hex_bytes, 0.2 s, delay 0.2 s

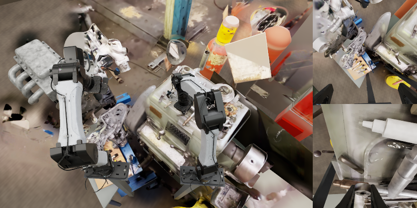R 173 896 498, 20 97 -11, 68 -6 73, 24. L -252 639 470, 4 90 44, 100 -1 -8, 95. Camera 952, 1 85 52, 100 -1 0

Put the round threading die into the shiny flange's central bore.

800800800800800800FFF800800800800800800000
